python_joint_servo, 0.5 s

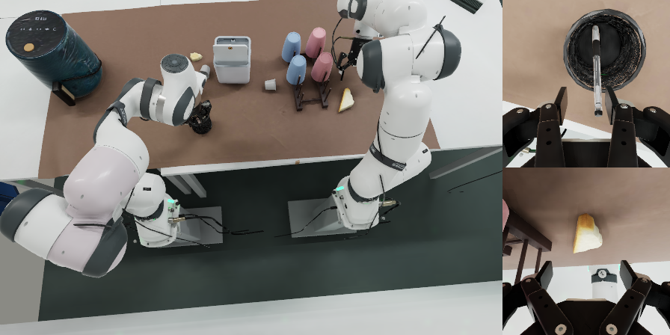R joints 22 23 -31 -109 14 83 -2, 411 -421 78, -69 16 -71, -23 -97 0, 87. L joints -10 -40 -33 -158 -21 121 -41, 266 202 124, 1 4 -100, 33 -94 -4, 44. Camera -221 28 1098, 29 -2 -96, -8 -100 -1
right.servo_j([0.380, 0.409, -0.546, -1.896, 0.236, 1.453, -0.036])
right.gripper.move(0.087)
left.servo_j([-0.181, -0.703, -0.575, -2.763, -0.374, 2.114, -0.709])
left.gripper.move(0.044)

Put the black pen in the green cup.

right.gripper.move(0.088)
left.servo_j([-0.208, -0.680, -0.563, -2.771, -0.409, 2.148, -0.689])
